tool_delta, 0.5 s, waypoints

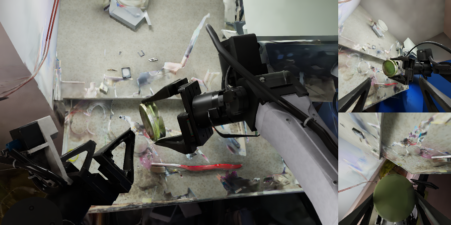R 28 583 198, -81 59 -2, 35 46 -81, 75. L -48 505 134, 42 29 86, 65 -75 -6, 92. Camera 718, 8 93 35, 100 -9 0

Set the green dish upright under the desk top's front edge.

R486490483504472558496 L457495536485496470500
